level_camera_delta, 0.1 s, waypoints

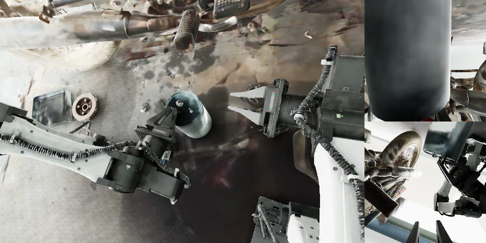R -36 468 172, -94 13 31, -25 32 -91, 22. L -203 548 191, 31 30 90, -94 -3 33, 15. Camera 712, -29 92 27, 95 30 0

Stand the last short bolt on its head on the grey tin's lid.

R500500500500501500501 L497498496500500501499
